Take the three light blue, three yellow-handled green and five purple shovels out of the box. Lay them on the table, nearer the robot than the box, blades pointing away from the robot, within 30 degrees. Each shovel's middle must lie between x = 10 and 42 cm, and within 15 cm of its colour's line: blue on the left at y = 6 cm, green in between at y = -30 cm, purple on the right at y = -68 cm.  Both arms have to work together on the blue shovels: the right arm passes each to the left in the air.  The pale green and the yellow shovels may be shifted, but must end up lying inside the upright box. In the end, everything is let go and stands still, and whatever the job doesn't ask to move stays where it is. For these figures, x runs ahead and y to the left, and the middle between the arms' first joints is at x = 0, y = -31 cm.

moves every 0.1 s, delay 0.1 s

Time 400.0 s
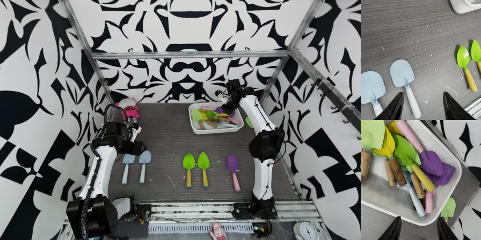C552 R571678409506590544570465563049 L449683344540583540590471468055

R511514521497461464500
R513522522495463465495
R515529521493465466495
R517538520493475475500
R519544518494485484500
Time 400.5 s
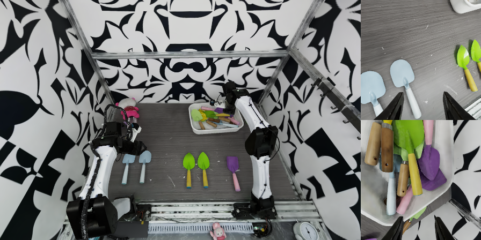C552 R576686415520588544519452586043 L449683344540583540590471468055

R510531511496492492500
R503514507499496497500
R500501505
R499499504
R500499503
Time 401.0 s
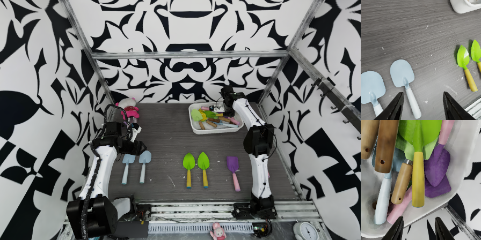C552 R577694418522588542506455589043 L449683344540583540590471468055

R500499502
R500500502
R500499502
R500499502
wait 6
R498506504501504494500
R496513506501507489500
R501521513502508489500
R506529514501508492500
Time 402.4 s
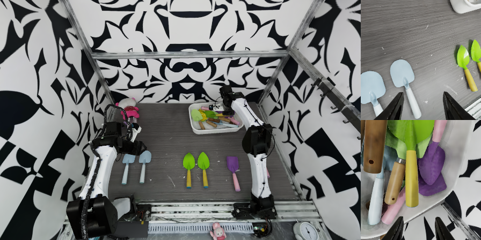C552 R577695421528585545505452588043 L449683344540583540590471468055

R514530513500506495500
R518525513501504497500
R518519513502502499500
R515518513
R510518508
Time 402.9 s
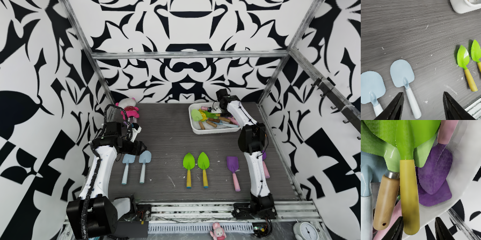C552 R579703426533583545506451587043 L449683344540583540590471468055

R505518503
R502512497497500500495
R502506492498500500495
R502502492498500500487
R502497492499501501489
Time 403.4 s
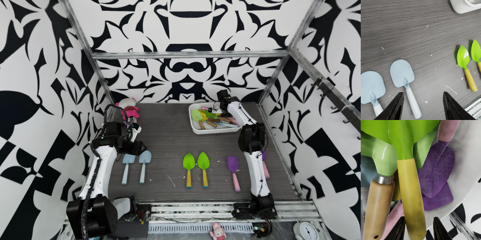C552 R581708426534583544505452587037 L449683344540583540590471468055

R501486497502501501466
R501485498502501501472
R501485498502501501476
R501485498502501501476
R500485498502500501476
R506482495502500502490
R511479493502500503490
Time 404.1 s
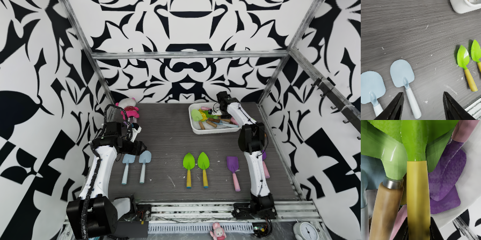C552 R581709425534584543505453588025 L449683344540583540590471468055

R516476491502499504490
R519473493503499504490
R521472493504499504490
R522471494504499503490
R517458494504498503490
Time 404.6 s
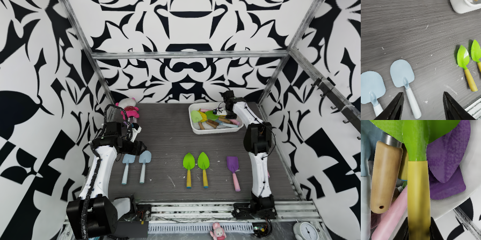C552 R588705421533585541506455589025 L449683344540583540590471468055

R512445495504498503490
R506453496501498502490
R501463497498498502490
R499480495497499500490
R499499493496500499490
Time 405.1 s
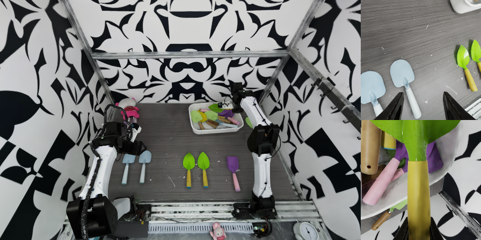C552 R593689422532583545506450587025 L449683344540583540590471468055

R499518492493501499490
R500519494494501499490
R501515496496501499490
R501512498497501499490
R501512498497501499490
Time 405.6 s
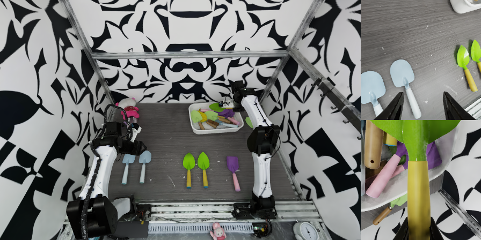C552 R593686421532584544506451587025 L449683344540583540590471468055

R501511499
R500511499
R500511499
R500511499
R500511499
R500511499
R500511499
R500511499
R500511499
R500511499
R484508487500505506490
R467505474503509513490
R451504458504514519490
R440489453509518524490
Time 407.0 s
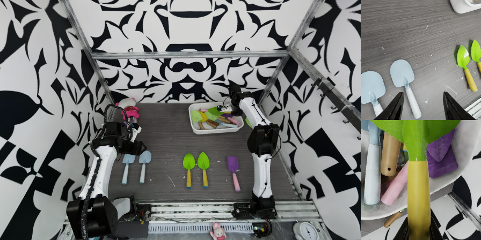C552 R589694414532587537512458590025 L449683344540583540590471468055

R436482452512523527490
R437487449510527528490
R439498445505529527490
R439505442501530526490
R441508438497530524490
